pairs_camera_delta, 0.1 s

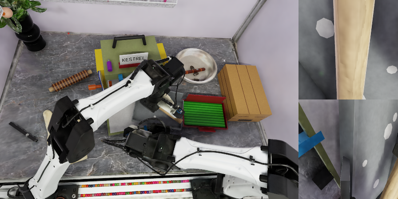R 34 108 676, 6 -29 95, 17 -94 -30, 6. L 22 13 707, 2 30 95, -60 77 -23, 19. Camera 734, 9 -44 -89

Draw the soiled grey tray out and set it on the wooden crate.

R: rotation rx=+0.0 ry=-0.1 rz=-0.1 grip=-6 | L: position x=-6 y=+5 z=+10 rotation rx=-1.5 ry=-0.2 rz=+0.6 grip=-14
